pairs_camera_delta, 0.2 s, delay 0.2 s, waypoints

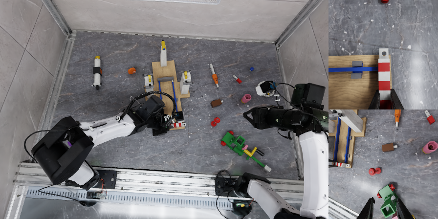R 312 18 669, -34 -8 94, 94 -12 33, 33. L 28 70 818, 62 21 75, 11 93 -35, 14. Camera 829, 1 -34 -94

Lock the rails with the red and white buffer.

R: position x=+0 y=+0 z=+0 rotation rx=+0.1 ry=+0.3 rz=+0.5 grip=-1 | L: position x=-13 y=+3 z=+1 rotation rx=+0.4 ry=-2.4 rz=+0.4 grip=-14
